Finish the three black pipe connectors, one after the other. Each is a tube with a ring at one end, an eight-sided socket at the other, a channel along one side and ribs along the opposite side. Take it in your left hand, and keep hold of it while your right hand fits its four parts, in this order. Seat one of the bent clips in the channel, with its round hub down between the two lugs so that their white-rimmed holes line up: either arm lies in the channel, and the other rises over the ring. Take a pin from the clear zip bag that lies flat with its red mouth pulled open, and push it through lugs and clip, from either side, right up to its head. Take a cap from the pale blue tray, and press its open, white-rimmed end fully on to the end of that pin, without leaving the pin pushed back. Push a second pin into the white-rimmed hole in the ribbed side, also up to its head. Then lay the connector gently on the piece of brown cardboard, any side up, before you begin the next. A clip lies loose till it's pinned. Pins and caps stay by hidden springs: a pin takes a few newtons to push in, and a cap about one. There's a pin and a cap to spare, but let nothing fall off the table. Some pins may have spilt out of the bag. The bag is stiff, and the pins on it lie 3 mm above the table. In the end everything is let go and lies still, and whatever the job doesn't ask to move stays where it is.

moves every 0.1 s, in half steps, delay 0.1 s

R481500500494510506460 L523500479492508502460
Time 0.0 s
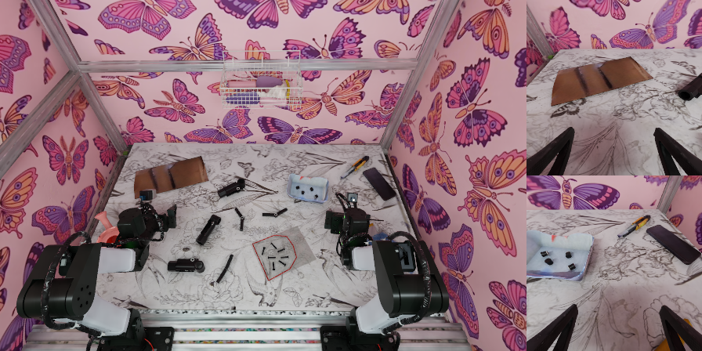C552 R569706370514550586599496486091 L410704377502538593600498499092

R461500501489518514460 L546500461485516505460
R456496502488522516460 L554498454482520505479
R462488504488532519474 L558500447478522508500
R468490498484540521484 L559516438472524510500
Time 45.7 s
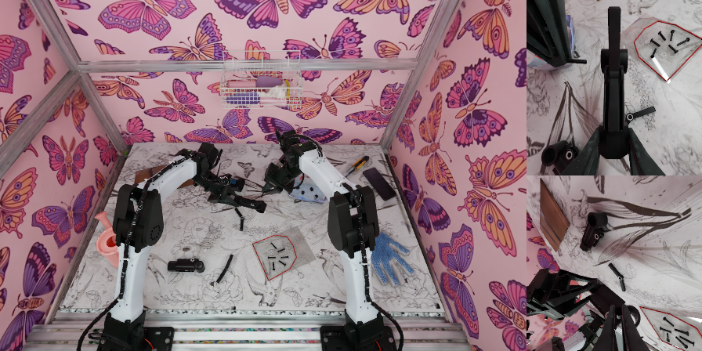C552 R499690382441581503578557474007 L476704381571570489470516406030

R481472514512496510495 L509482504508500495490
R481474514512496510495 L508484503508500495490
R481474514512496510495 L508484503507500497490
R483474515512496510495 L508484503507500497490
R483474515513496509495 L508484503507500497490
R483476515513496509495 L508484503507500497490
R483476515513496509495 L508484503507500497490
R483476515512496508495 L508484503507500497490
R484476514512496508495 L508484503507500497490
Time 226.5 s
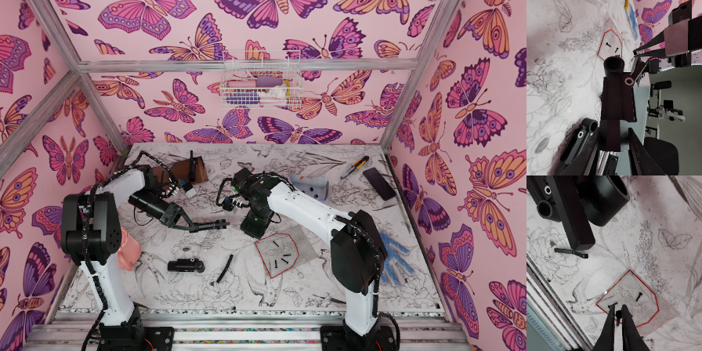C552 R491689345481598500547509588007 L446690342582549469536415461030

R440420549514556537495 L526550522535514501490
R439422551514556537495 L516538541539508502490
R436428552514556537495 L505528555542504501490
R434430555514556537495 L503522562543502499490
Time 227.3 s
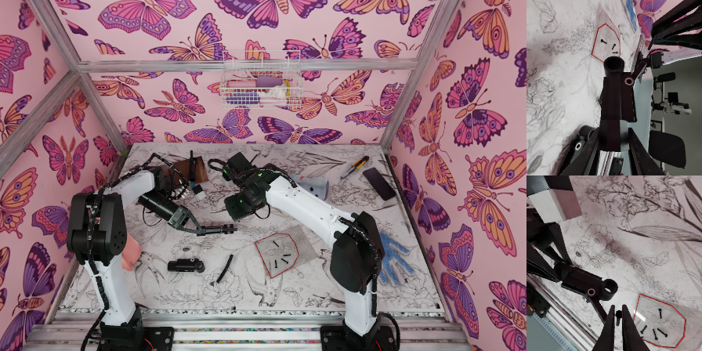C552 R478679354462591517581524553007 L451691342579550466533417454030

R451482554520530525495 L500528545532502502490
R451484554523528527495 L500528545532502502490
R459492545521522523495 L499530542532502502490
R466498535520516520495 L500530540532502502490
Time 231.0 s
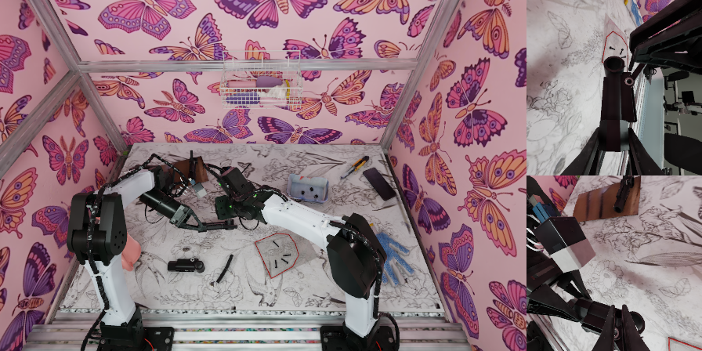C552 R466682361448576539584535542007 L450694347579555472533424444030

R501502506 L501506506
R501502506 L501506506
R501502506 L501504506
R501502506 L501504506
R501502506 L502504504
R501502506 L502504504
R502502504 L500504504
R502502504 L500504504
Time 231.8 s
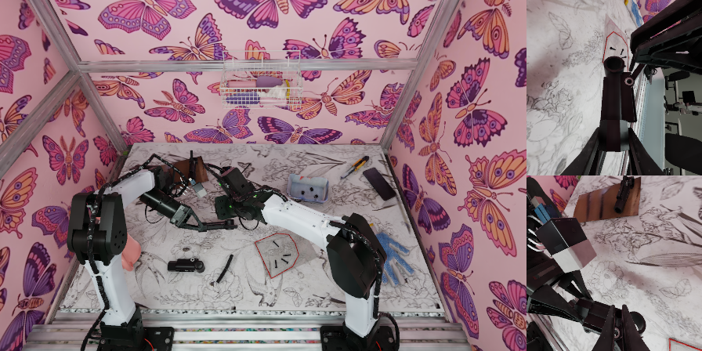C552 R466682361448576540584536542007 L450695347579555472533424444030

R502502504 L500504504
R502500504 L502504504
R502500504 L502504504
R504504498499500497495 L502504504
R504506493 L500504504
R505508489 L500504504
R502508489 L501504503
R500502493 L501504503
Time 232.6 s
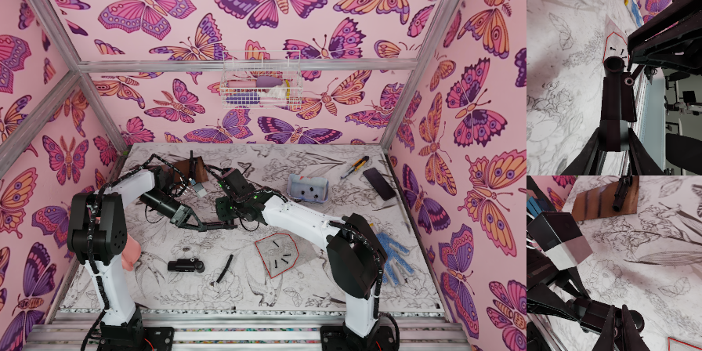C552 R467684361449576540584535541007 L450695347579555472533424443030

R496496495 L501504503
R498496496
R498498496
R498498496
R498498496
R498498496
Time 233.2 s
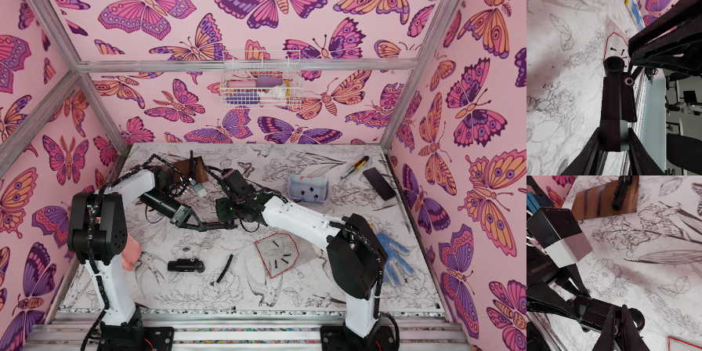C552 R467684360449576540584535541007 L450695347579555473533425443030

R498498496
R498498496
hold
hold
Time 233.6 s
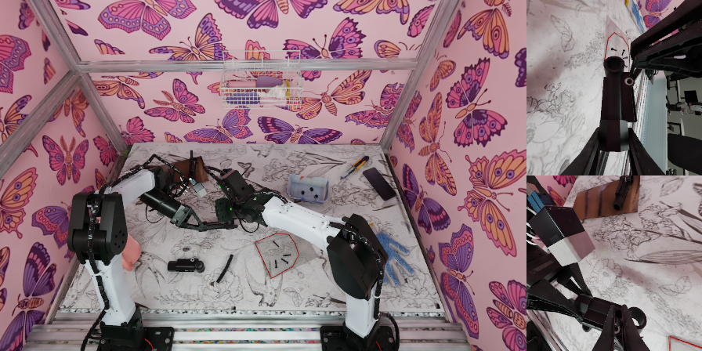C552 R467684360449576540584535541007 L450695348579555473533425442030

hold
hold
R499504497
R499506494
R498504496
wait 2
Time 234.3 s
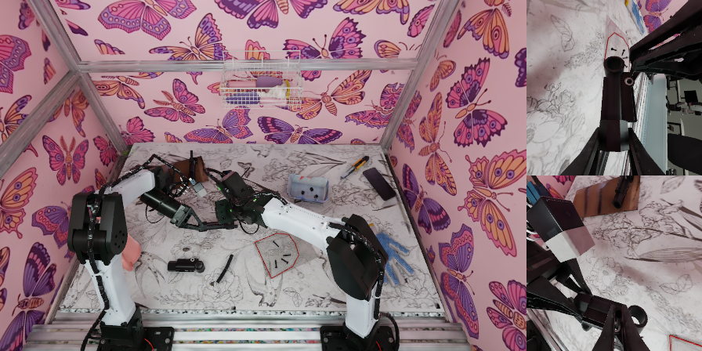C552 R467685359449577539584534541007 L450695348579555473533425442030

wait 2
L501494506503500499490
L502490511506500499490
L502486516507500500490
L502482523510500499490
L500482522510500499490
L501486517509498501490
L501490510
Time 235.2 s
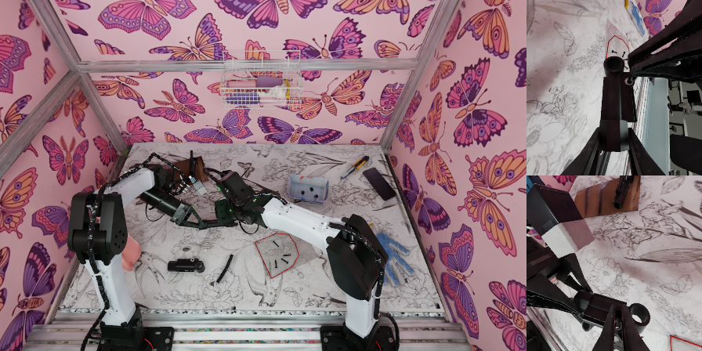C552 R466684359449576540584535541007 L450694349579556474532427440030

L502492508
L500492507
L500490507
L500490507
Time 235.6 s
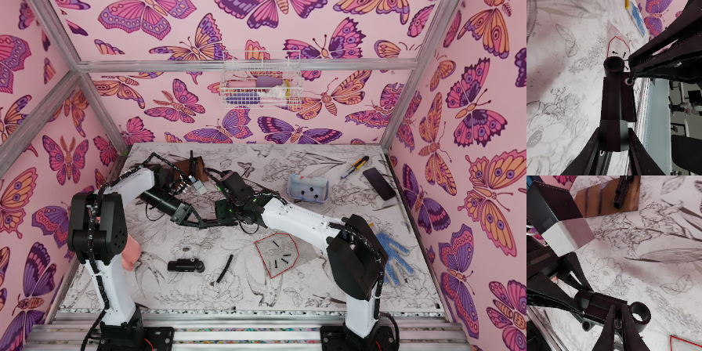C552 R466684359449576540584535541007 L451695350579556475533427440030

L500490507
L501490506
L498490506
L498490506
L501490506
L501490506
L499498497498500499490
L499502490494500501490
L499506483493500500490
L499506483493500500490
L500504486493500500490
L500502488494500501490
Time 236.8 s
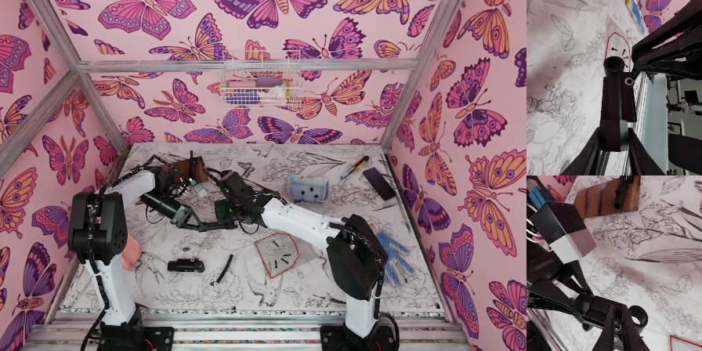C552 R466684359449576540584535541007 L450696347579555473533425442030

L500504486493500500490
L499506483492500502490
L498506484493500500490
L499502490
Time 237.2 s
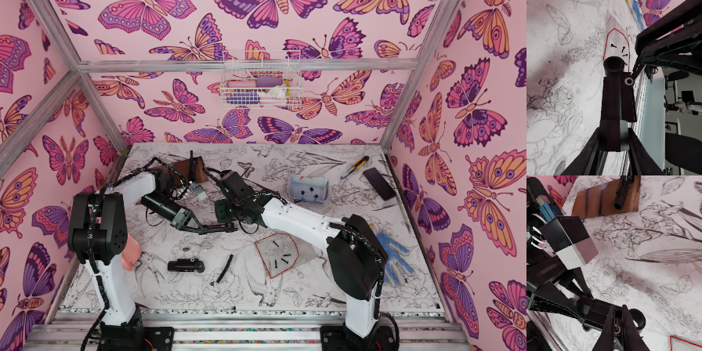C552 R466684359449576540584535541007 L450697345579555471533423445030

L500498493
L499496497
L499496497
L499496497
L501496498
L501496498
L499496497
L499496497
L499496497
L501496498
L501496498
L501496498
R500506496498500499495 L501496498
R500510493496502500495 L498496499
R500510493 L498496499
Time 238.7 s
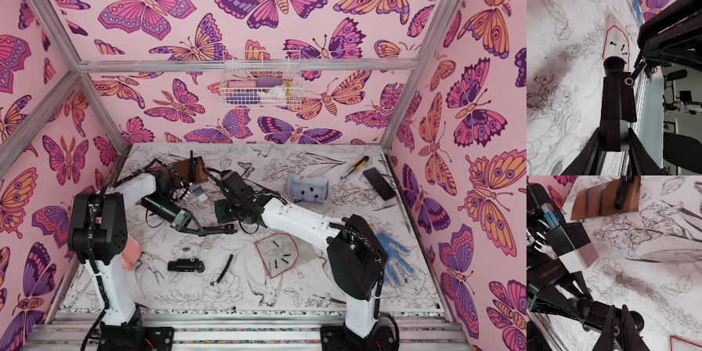C552 R466684359449576540584535541007 L450697344579554470533423446030

R500514488 L500496500
R498520484494502501495 L501496498
R500520486 L501496498
R501522487 L501496498
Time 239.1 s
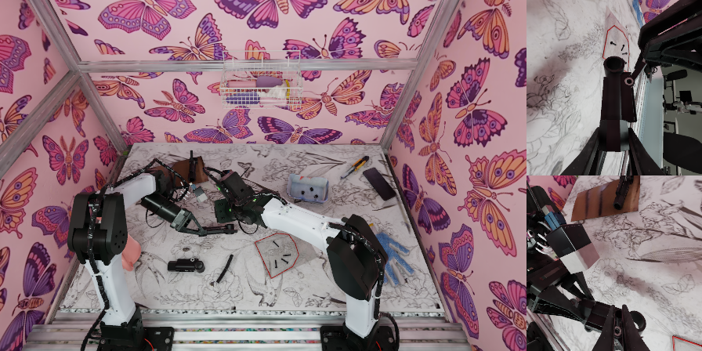C552 R466684359448576540584536540007 L450697344579554470533423446030

R504520486 L498496499
R503520488 L498496499
R506520487496498495495 L500496500
R506520487496498495495 L501496498
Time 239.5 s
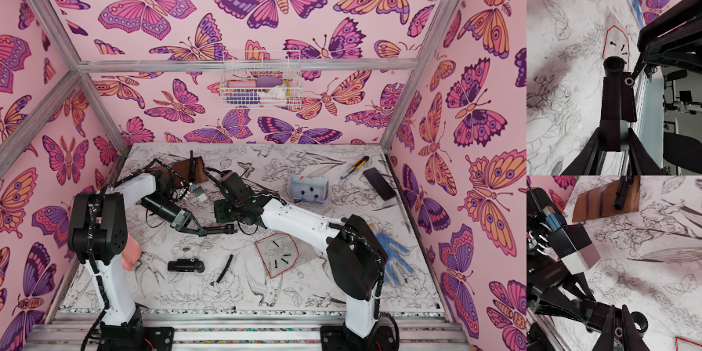C552 R465684359448575540584537539007 L450697344579554470533423446030

R506520487496498495495 L501496498
R506520487496500495495 L501496498
R506520487496500495495 L498496499
R506520487496498495495 L498496499
R506520487496498495495 L500496500
R506520487496498495495 L501496498
R506520487496500495495 L501496498
R506520487496498495495 L501496498
R507524485493502496495 L498496499
R507526481492504497495 L498496499
R507526481492504497495 L500496500
R509526482492502497495 L501496498
R509520487495500497495 L501496498
R508518488 L501496498
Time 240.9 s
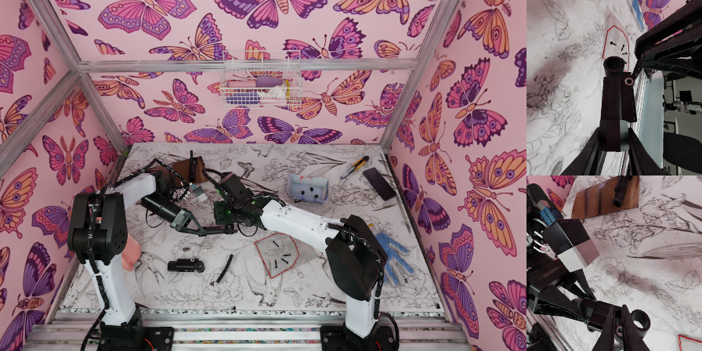C552 R465685358448576539585538537007 L450697344579554470533423446030

R508516488 L498496499
R508516488 L500496500
R508518488 L501496498
R508516488 L501496498
R508516488 L498496499
R508518488 L498496499
R508518488 L500496500
R508516488 L501496498
R508516488 L501496498
R508518488 L500496500
R508518488 L500496500
R508518488 L500496500
R508518488 L500496500
R508516488 L500496500
R506514490 L500496500
R503504492 L501496498
